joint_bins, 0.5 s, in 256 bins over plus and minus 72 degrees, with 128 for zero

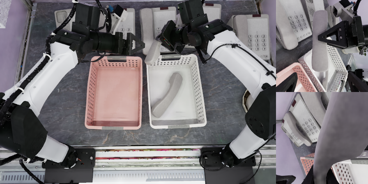R joints 25 108 89 -34 -20 60, 421 -47 161, 37 55 -75, -34 -67 -66, 19. L joints -20 98 79 -30 43 -16, 372 47 210, 22 -81 -54, -45 -58 68, 86. Camera 16 28 796, 30 1 -95, -1 -100 -1

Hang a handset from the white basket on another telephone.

128 128 128 128 128 129 0 128 128 128 128 128 128 238
